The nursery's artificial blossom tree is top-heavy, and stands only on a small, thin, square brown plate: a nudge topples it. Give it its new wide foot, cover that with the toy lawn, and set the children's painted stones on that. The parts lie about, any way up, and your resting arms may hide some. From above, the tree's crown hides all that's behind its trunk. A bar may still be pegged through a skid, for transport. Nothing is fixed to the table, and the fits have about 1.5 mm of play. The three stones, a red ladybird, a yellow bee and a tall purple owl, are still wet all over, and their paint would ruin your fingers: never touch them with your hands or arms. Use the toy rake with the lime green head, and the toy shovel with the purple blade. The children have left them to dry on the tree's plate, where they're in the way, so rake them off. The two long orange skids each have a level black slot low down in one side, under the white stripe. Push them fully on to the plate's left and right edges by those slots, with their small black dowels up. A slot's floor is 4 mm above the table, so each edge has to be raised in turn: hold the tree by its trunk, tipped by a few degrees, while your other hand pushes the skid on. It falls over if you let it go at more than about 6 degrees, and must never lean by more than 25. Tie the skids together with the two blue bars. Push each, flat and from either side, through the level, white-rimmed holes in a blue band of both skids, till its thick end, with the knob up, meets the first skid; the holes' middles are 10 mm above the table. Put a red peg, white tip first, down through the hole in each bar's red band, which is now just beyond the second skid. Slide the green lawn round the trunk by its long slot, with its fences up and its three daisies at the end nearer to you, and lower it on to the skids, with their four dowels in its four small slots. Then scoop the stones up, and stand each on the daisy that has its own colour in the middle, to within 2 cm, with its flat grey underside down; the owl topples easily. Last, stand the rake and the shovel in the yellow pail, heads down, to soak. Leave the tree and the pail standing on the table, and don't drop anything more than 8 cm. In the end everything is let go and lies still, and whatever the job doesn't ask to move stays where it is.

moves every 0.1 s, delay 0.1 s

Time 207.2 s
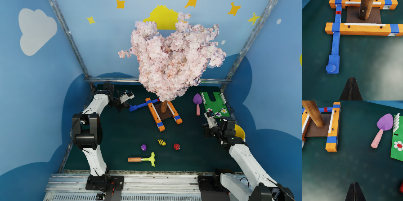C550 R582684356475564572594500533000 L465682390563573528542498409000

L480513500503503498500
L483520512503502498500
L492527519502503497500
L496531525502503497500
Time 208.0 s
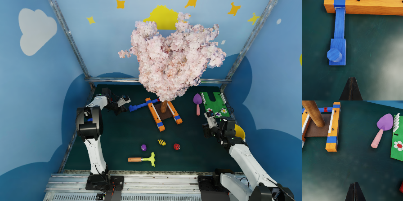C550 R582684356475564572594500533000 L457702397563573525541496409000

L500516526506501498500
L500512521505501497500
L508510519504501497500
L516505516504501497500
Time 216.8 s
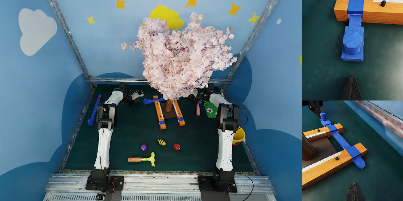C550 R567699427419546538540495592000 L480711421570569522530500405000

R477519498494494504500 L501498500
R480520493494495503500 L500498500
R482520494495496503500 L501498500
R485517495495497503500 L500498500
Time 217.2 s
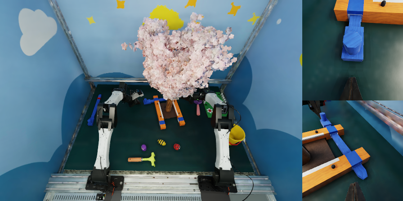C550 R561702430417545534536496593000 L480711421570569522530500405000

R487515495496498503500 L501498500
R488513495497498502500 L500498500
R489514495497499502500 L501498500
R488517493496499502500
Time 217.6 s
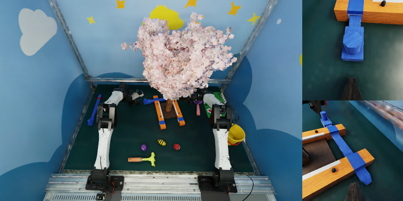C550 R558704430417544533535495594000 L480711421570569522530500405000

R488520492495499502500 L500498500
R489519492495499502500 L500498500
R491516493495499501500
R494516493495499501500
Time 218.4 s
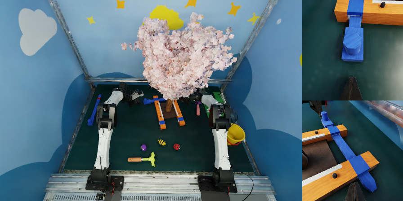C550 R555706430416544533534495594000 L480710421570568522530500404000

R497514494495499501500
R498509496497499501500
R499504498
R499499499
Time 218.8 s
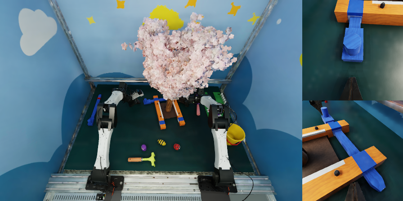C550 R554710428416545531534499594000 L480710421570568522530500404000

R499496499
R499496499
R500497499
R500497500
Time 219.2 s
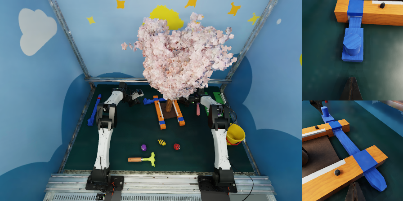C550 R554710428416544530534500594000 L480710421570568522530500404000

R500497500
R500497501
R500497501
R500497501
R500497501
R500497501
R500497501
R500497501
R500497501
R500497501
R500498501
R500498501
R496498500 L503500501
R492498498 L507500502
R490497498 L509500504
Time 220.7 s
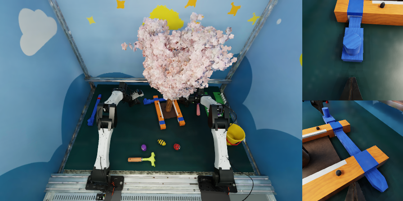C550 R554710428415544530533501594000 L480710421570568522530500404000

R490498497 L512500505
R489497496 L515500506
R487496494 L516502506
R485495494 L515506506499501500500
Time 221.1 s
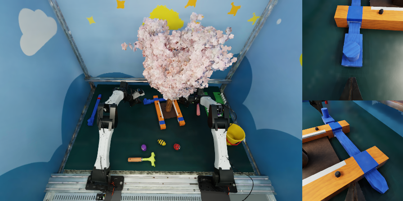C550 R553710428415543531534500594000 L482708421570568522529501404000

R483495493 L513509506
R484495493 L512513506
R484495493 L512521502496499501500
R484495493 L514525501495499501500
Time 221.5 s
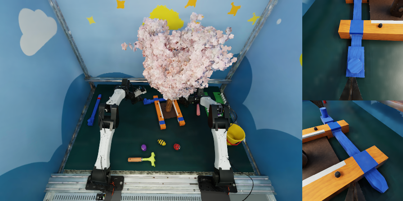C550 R553710428416544532536500593000 L486704424571566523528503404000

R484495493 L514524502495499501500
R484495493 L514522504496499502500
R484495494 L514521504497499502500
R485496494 L511521502497499502500
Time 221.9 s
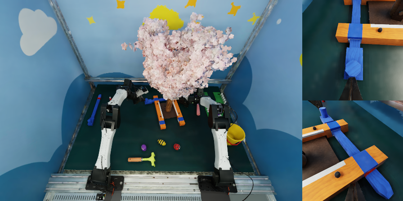C550 R553710428417545533537500593000 L489705424572566522528502404000

R486496494500497501500 L510522503497499502500
R487496494500497501500 L509522504497499502500
R489497494499497502500 L508522505498499502500
R489497494499497502500 L509523504497499503500
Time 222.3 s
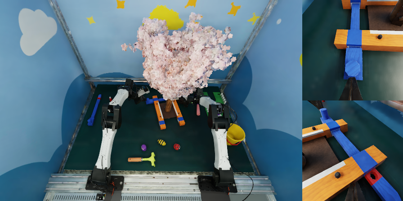C550 R552710428417546533537499593000 L492704424572566522528501404000

R490496494499497502500 L511523503497499503500
R490497494499497502500 L510523504497499503500
R489497494499497502500 L510522503498499503500
R489497494500497502500 L510522502
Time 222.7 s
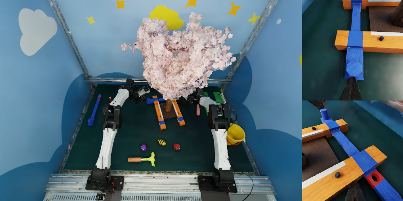C550 R552710428417546533537499593000 L492704425572566521528500404000

R490497494500497502500 L510522502
R489497494500497502500 L510522502
R489497494499497502500 L510522502
R489497494499497501500 L510520501
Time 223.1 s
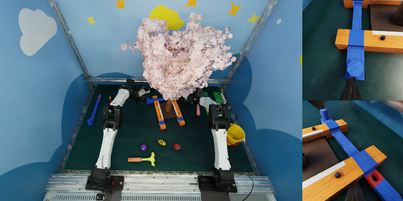C550 R552710428417545534537499593000 L492705425571567522529500404000

R489497494499497501500 L510517501
R490497494499497501500 L510514500
R490497494499497501500 L510510500
R490497494499497501500 L510509500
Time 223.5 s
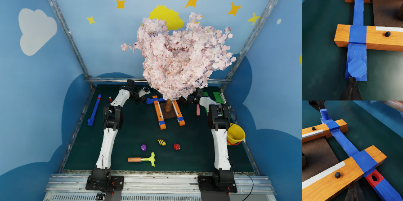C550 R552710428417545534537499593000 L492708425570568522530500405000

R490497494499497501500 L509509500
R489497494499497501500 L510509500
R502493498499496501500 L500499498
R514490501499495501500 L490490497500500500500
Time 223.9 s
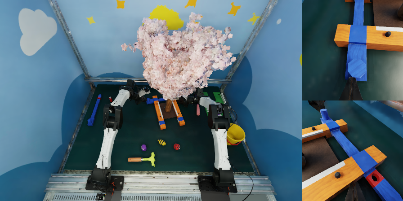C550 R552710428417545534537499593000 L492708425569569522530500405000

R525477497497497501500 L484473493500498500500
R535472492494501500500 L478457489500497500500
R548492485487508497500 L467456481502491499500
R557495487485513495500 L458458478505486498500
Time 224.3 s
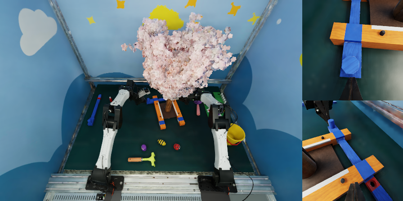C550 R552702427416545528533502594000 L491706422569569520530497405000

R557497490487514494500 L455466481507483498500
R556501491486515492500 L451471494511479498500
R553507489484516491500 L450480497511477498500
R549509489484516491500 L454485496509478499500
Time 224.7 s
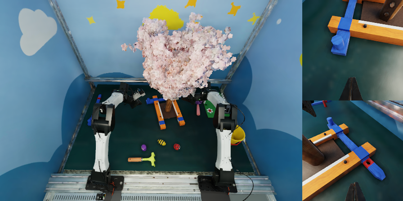C550 R563699423420551530541511590000 L482701411567568528543496410000

R549507487483518490538 L452483499511476499500
R550504486482520489538 L448480502512474499500
R543503489485517490525 L456480504511478499500
R541501487485519490500 L452479509511476499540
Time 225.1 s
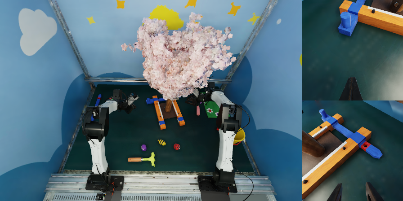C550 R571699418427561531553521582037 L471703405561567543560497420000

R540501483483520489500 L449481509511474500540
R539499479480523488500 L442485506510471499529
R539495479480524487500 L437484508510469499505
R538495477479525487500 L438482512511469499500
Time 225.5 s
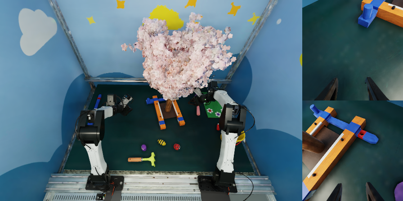C550 R575696413437571532565527571037 L460703404551564557575499434043

R536497475478526486500 L441482513511470500500
R535499474477526486500 L443482516511471500500
R534500472477526486500 L443481517510471500500
R532499471477525486500 L440482522510469499500
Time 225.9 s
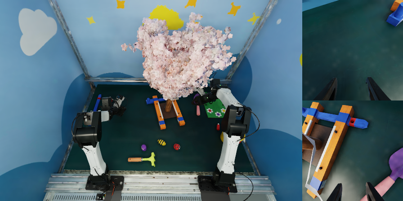C550 R580692407451582529581531550037 L448704406536560571589500455044

R532495472478525486500 L438485525510468499500
R530495480484519489500 L450489519508475499500
R531493481486518489500 L451494522506475499500
R532493479485519488500 L449493527506475499500
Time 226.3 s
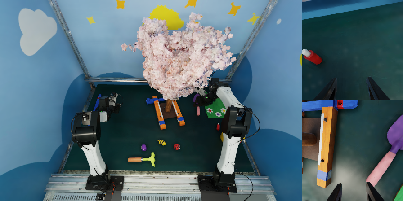C550 R583691400463590520590531530037 L437702412519556581597500477044

R530493481487517489500 L452490526506477500500
R533493478486518488500 L452490524506477500500
R538495473484519487500 L453491521506477500500
R547499469483521485500 L460491517505482501500
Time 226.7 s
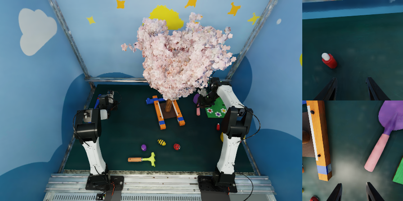C550 R586689395471595513595527514037 L429702419507553584600499493044

R554502466483521485500 L467492509504486501500
R550503471486518487500 L472491503503490502500
R555508471487516488500 L475491502503492502500
R557514470487514488500 L476491502503493502500
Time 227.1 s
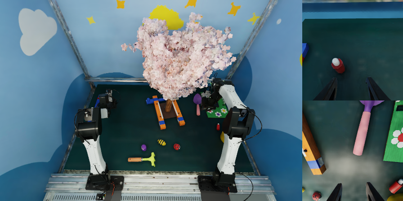C550 R594689388481598505598519497037 L426703422500553585600498501044

R559517468487513488500 L477491502504493502500
R551513473490511490500 L480491502503494502500
R549511475491509490500 L489493502503497501500
R547510477493508491500 L497495502
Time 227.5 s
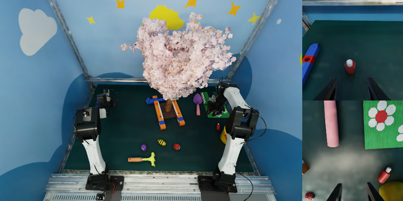C550 R604694381487599496598512485037 L421701422495551586600499507044

R546510478493508491500 L500497501
R545510480494507491500
R541508484495506492500
R534509488496505493500
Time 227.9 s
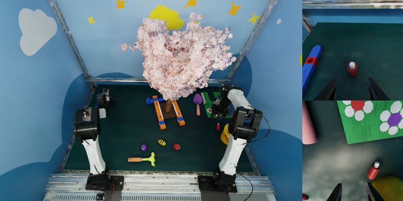C550 R612697377491599492598507479037 L420701423494550587600499507044

R530509491496504494500
R527510493496503494500
R527512494496503495500
R527514494495503495500
